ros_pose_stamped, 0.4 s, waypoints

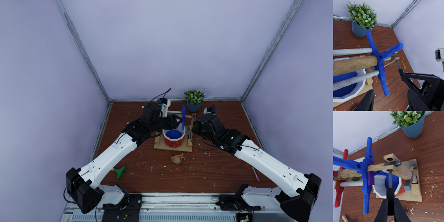R 307 -83 275, 73 28 -62, -9 -86 -50, 11. L 312 17 319, 53 -71 -47, -40 -70 60, 50. Camera -104 50 895, 64 3 -77, 1 -100 -3
right_pose: {position: {x: 0.3071, y: -0.0832, z: 0.2751}, orientation: {x: -0.888, y: 0.146, z: -0.378, w: 0.219}}
right_gripper: {position: 0.0114}
left_pose: {position: {x: 0.3121, y: 0.0174, z: 0.3191}, orientation: {x: 0.853, y: -0.081, z: 0.347, w: 0.382}}
left_gripper: {position: 0.0499}

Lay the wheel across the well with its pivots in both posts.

right_pose: {position: {x: 0.3089, y: -0.0837, z: 0.2753}, orientation: {x: -0.887, y: 0.149, z: -0.375, w: 0.223}}
right_gripper: {position: 0.0000}
left_pose: {position: {x: 0.3120, y: 0.0175, z: 0.3191}, orientation: {x: 0.853, y: -0.080, z: 0.347, w: 0.382}}
left_gripper: {position: 0.0497}
